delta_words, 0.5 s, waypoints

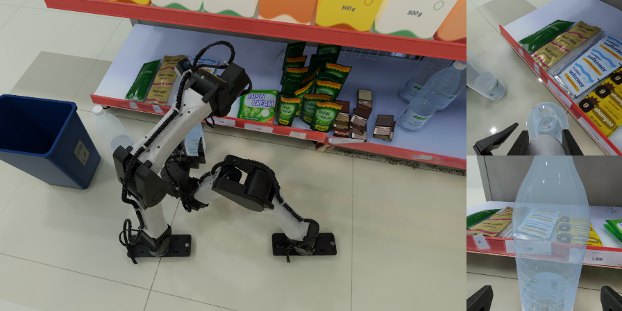R -169 804 507, 8 0 100, 100 -1 -8, 94. L -140 640 543, -54 59 60, 77 6 63, 29. Camera 961, -1 87 49, 100 2 0

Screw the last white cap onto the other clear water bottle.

R right 6 down 2 away 51 tipaway 0 L left 23 down 15 away 23 tipaway 2 ccw 1 tipright 2 close 29
